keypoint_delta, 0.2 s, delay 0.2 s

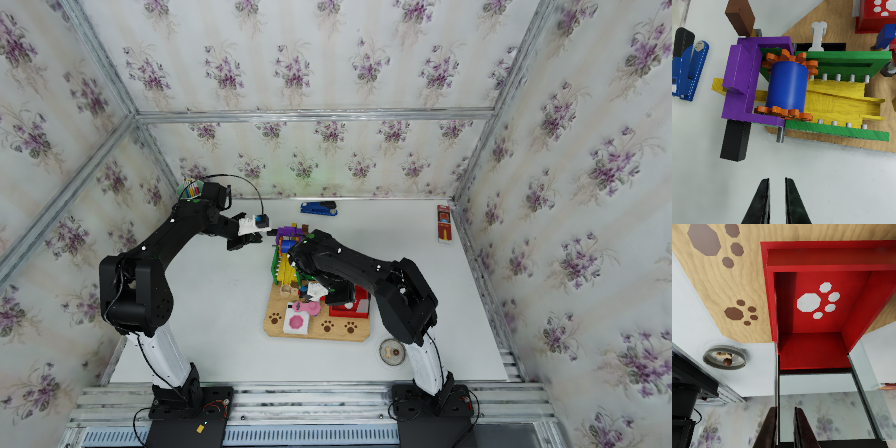R 44 758 365, 46 89 1, 6 -4 100, 10. L -241 720 540, 56 79 25, 11 22 -97, 11. Camera 887, 0 77 64, 100 0 0

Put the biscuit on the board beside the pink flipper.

R505495496513492496512494487 L500500500499501500500500500
